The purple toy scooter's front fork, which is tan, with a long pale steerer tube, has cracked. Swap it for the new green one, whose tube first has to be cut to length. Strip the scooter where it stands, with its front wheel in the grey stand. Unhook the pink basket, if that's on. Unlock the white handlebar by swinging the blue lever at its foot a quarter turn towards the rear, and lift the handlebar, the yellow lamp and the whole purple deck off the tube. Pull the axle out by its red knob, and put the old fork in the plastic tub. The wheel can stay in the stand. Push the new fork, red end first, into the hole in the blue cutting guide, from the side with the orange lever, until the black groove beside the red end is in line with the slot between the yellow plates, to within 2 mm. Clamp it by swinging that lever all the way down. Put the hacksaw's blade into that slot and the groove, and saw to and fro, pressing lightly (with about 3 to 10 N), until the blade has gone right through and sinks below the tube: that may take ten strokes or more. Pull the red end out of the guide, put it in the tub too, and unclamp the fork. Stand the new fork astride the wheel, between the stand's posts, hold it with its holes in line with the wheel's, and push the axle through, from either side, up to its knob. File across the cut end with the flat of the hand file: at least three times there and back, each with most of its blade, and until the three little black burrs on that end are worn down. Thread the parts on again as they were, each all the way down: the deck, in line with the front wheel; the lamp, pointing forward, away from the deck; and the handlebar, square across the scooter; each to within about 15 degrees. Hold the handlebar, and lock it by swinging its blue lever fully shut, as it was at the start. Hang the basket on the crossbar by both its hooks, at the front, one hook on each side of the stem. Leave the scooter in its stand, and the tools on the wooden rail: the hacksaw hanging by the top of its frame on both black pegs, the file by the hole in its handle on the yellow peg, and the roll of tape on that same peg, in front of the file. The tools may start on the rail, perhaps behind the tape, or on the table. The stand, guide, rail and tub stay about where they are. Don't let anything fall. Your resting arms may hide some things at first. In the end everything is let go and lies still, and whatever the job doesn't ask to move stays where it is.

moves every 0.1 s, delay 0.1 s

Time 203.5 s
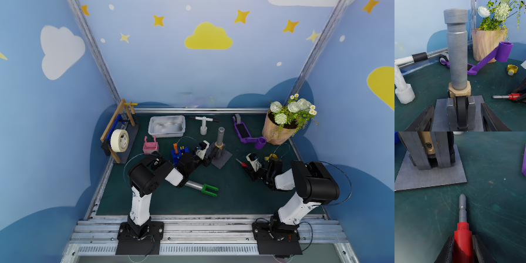C549 R572715367446552566577500564020 L523682379569502572572501431058

R500505500 L509500507501499497500
R501502501 L508501506
L506500504
L504499502
L503499501
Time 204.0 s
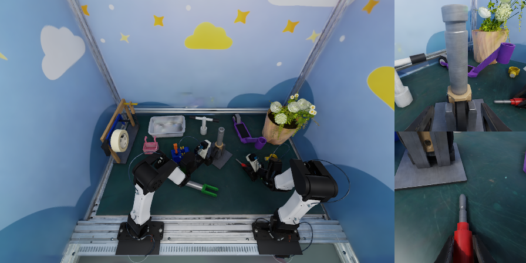C549 R572715368446552566577500564020 L524683381569501572572501431058

L503499501
L502499501
hold
hold
hold
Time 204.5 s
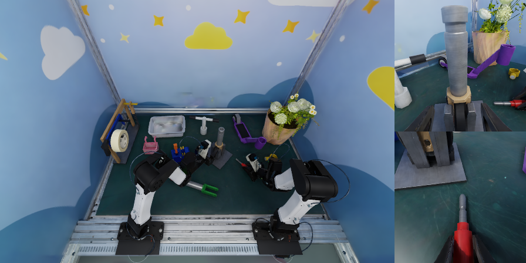C549 R572715368446552566577500564020 L525682381569500573573500431058

hold
R500501500500501500523
R500501500500501500523
R500501499500500500514
hold
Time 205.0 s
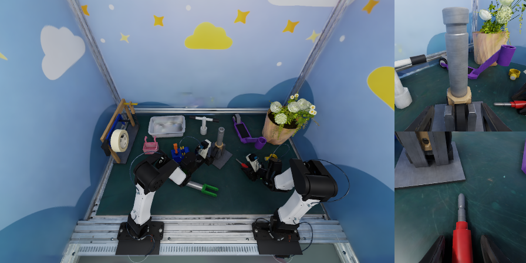C549 R572715368447552566578499563042 L525682381569500573573500431058

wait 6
R501489497 L504500504
R503478494 L508500508
R504469491 L512501511
R505467490 L511503511
R502480490497499500500 L507506507
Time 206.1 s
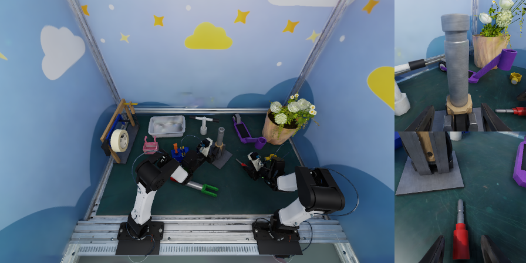C549 R574706366447550568578497562042 L529681384569497572572500431058

R500492493495499501500 L507508508
R499498497496499501500 L508508509
R499497500 L510507511
R500494503 L509507510
R500493504 L508507508
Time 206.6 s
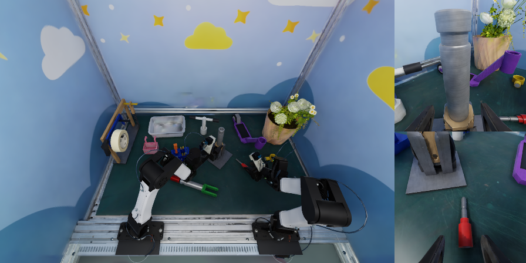C549 R573707364447553566578501563042 L532681388569497572572500431058

R500492504 L504507505498499502500
R500493504 L504508505498499502500
R500494503 L504507506498499502500
R500496502 L504506506
R500497501 L503506505
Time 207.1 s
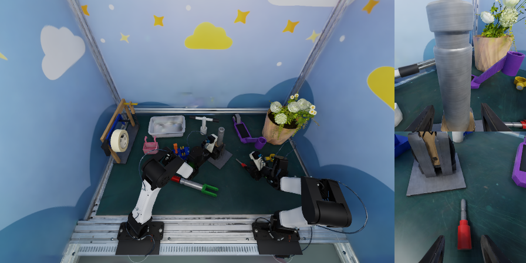C549 R573705365446552566578501563042 L534681390569497572572500431058

L503506505
L502507504
L501507502498499502500
L500507501
L500506501
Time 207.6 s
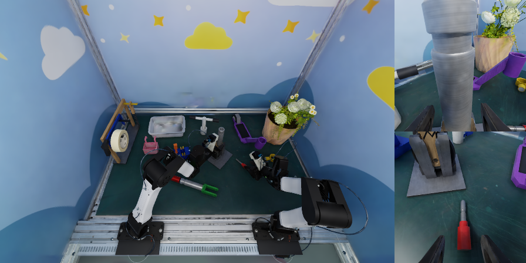C549 R573705365446552566577500563042 L535681391569497573573500431058

L499506501
L499506501
L499505501
L499504501
L500502501
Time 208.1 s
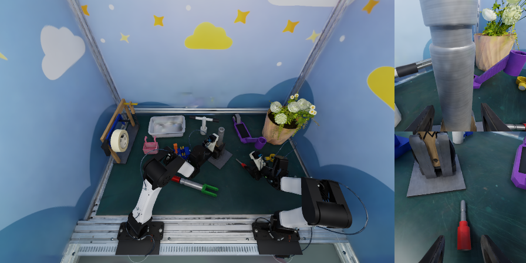C549 R573705365446552566577500563042 L535682391568499573573500432058

hold
hold
hold
hold
L500499500501500500460
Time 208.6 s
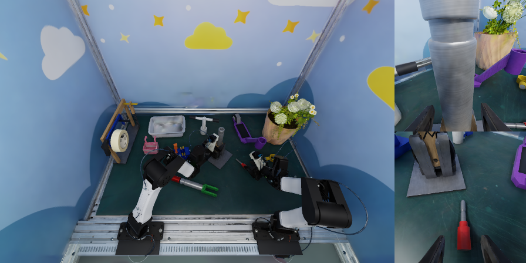C549 R573705365446552566577500563042 L535683391568500573573500432049

L500499500501500500460
L500500500501500500460
L500499500501500500470
L500499500500500500470
L500499500500500500470
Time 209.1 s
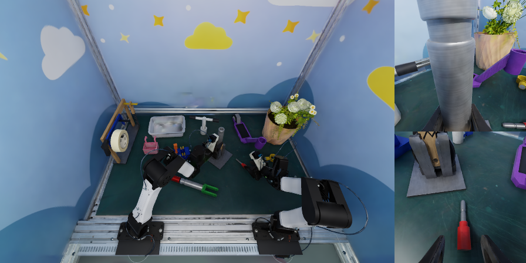C549 R573705365446552566577500563042 L535683391568500573573500432031

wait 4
L500491500
L500483500
L499474500
L499466499
L499458498
L499450497503501498490
L498442497505501496490
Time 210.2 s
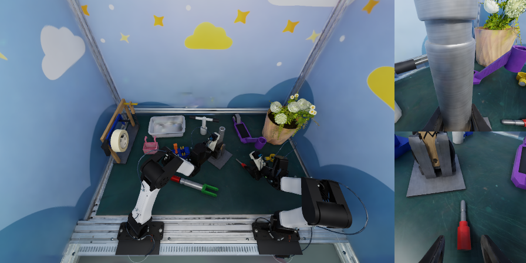C549 R573705365446552566577500563042 L536681391568508573573500432031

L499436497506501494490
L500436497507501494490
L500437497506501494490
L500447498506501494490
L499455497506501494490
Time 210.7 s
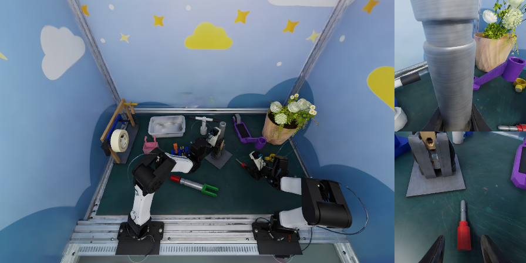C549 R573705365446552566577500563042 L536671391568508573573500432031

L500461497506501494490
L499463497506501494490
L500461497507501493490
L500460497507501493490
L500462497507501494490
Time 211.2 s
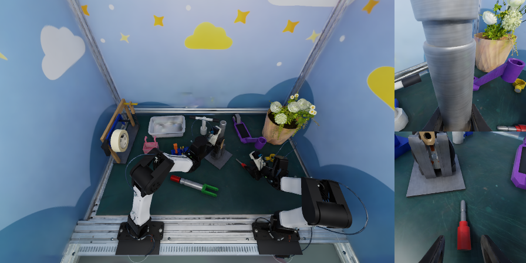C549 R573705365446552566577500563042 L535668391568506573573500432031

L500469498506500495490
L500483499504500496490
L500497500
L500505501
L500507501
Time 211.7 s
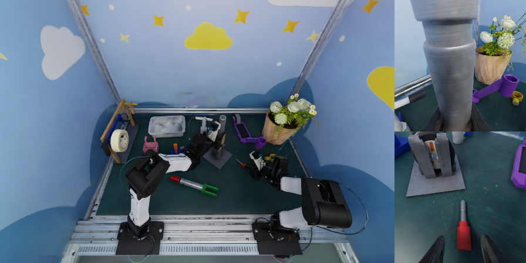C549 R573705365446552566577500563042 L535660391568499573573500432031

L500508501
L500508500
L501509500
L501510500
L500510501
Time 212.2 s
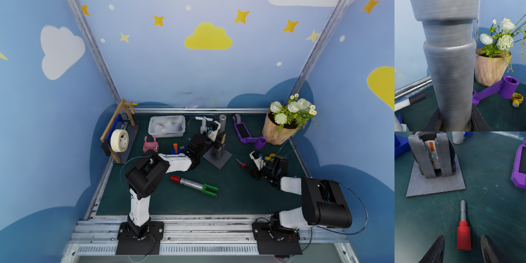C549 R573705365446552566577500563042 L535659391568498573573500432031

L500510501
L500509500
L500506500
L499504499
L499503499
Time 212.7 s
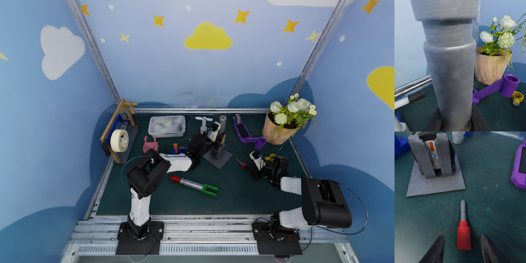C549 R573705365446552566577500563042 L535661391568499573573500432031

L500503499
hold
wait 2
L487498508499500505490
L474495515499500509490
L464492521498500513490
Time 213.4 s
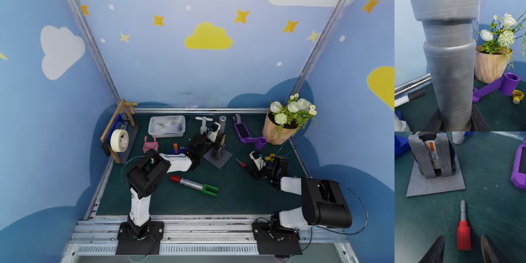C549 R573705365446552566577500563042 L531665394568505573573502432031

L468484517500500510490
L470476514502502511490
L473473513503504512490
L470473515502505514490
L474474513502504511490
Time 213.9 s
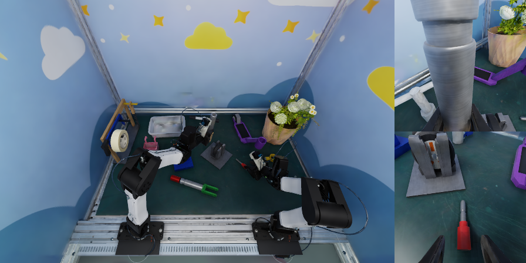C549 R573705365446552566577500563042 L517665403564519575574512434031

L472477513502504512490
L472481513501505514490
L469482515501505516490
L474480511502504512490
L474483511502504513490
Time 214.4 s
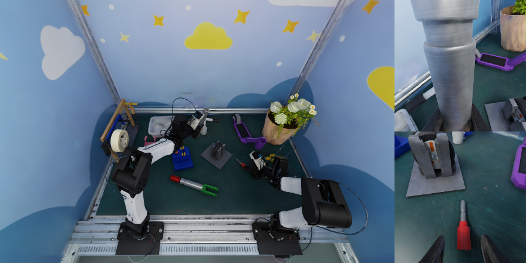C549 R573705365446552566577500563042 L504665411560530574571523434031

L474489511500505515490
L469489515500505517490
L464493520499504518490
L462504521497504520490
L466515518495505520490
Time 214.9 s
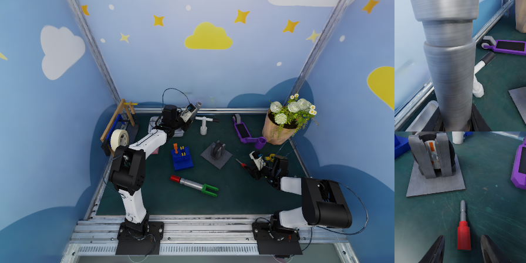C549 R573705365446552566577500563042 L490661420553540575565538434031

L468521516493505521490
L468520515494505521490
L470515514495505520490
L467514515495504520490
L465515516495503521490
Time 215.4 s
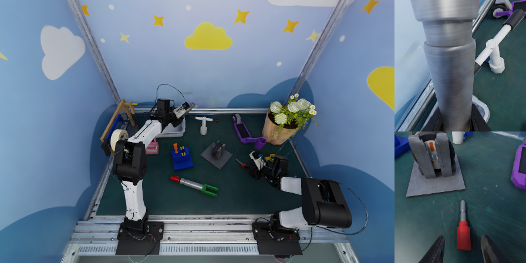C549 R573705365446552566577500563042 L478668429543555571552549430031

L467515515496502520490
L466520515495501521490
L465523515494501521490
L468520514495501520490
L466523514495501520490
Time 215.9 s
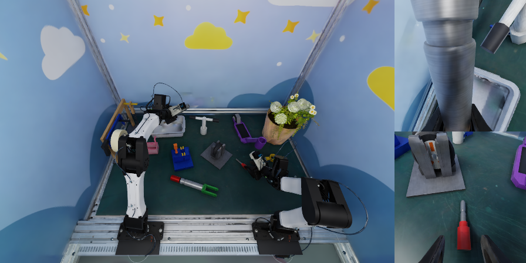C549 R573705365446552566577500563042 L466676438529566569539558429031

L466524513495501521490
L469521513495501520490
L470525513495500520490
L470528513494500521490
L472527511495500520490
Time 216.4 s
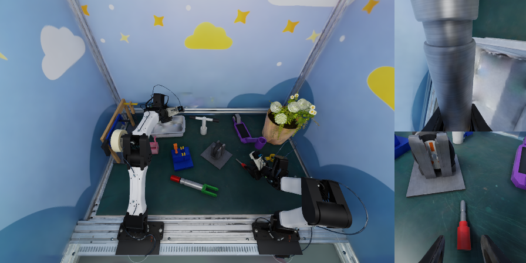C549 R573705365446552566577500563042 L457686445514572568525564427031

L478533507495500516490
L483534501495500512490
L489529500497500508490
L492527500498500505490
L495526500499500503490
